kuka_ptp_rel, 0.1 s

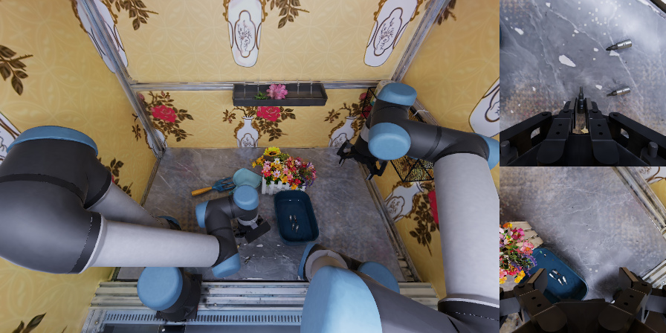R joints -205 -116 116 -89 -91 17, 329 -310 317, -1 -1 -100, -67 -74 1, 85. L joints -253 -98 148 -140 -90 74, 215 60 55, 1 0 -100, -55 84 0, 10. Camera -120 36 880, 64 2 -77, 1 -100 -2

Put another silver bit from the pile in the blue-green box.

L: PTP_REL {A1 -0.37, A2 1.85, A3 -3.76, A4 1.88, A5 0.00, A6 -2.81}
L: GRIP(0.0)
